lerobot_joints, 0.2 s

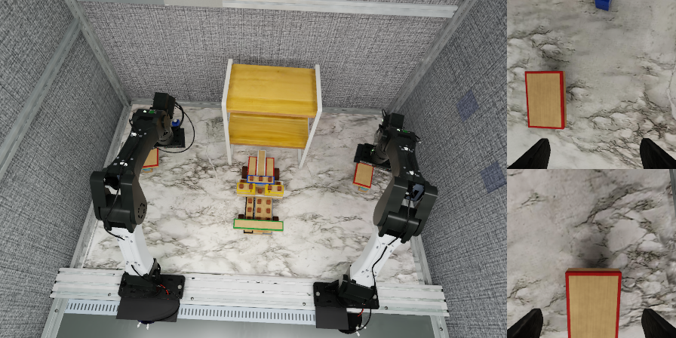R joints -14 118 98 -56 0 2, 440 -415 95, 24 -7 -97, -27 -96 0, 85. L joints -3 114 101 -59 -11 -12, 454 309 140, 32 17 -93, 19 -98 -11, 77. Camera -91 0 981, 48 0 -88, 4 -100 2
{"right_j1.pos": -14.0, "right_j2.pos": 117.7, "right_j3.pos": 97.5, "right_j4.pos": -55.5, "right_j5.pos": 0.2, "right_j6.pos": 1.7, "right_grip.pos": 92, "left_j1.pos": -3.2, "left_j2.pos": 114.0, "left_j3.pos": 100.9, "left_j4.pos": -58.9, "left_j5.pos": -10.8, "left_j6.pos": -11.5, "left_grip.pos": 84}

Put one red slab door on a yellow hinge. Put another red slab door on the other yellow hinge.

{"right_j1.pos": -14.0, "right_j2.pos": 117.7, "right_j3.pos": 97.5, "right_j4.pos": -55.5, "right_j5.pos": 0.0, "right_j6.pos": 1.6, "right_grip.pos": 92, "left_j1.pos": 7.8, "left_j2.pos": 122.2, "left_j3.pos": 111.1, "left_j4.pos": -63.3, "left_j5.pos": -2.6, "left_j6.pos": -1.2, "left_grip.pos": 85}
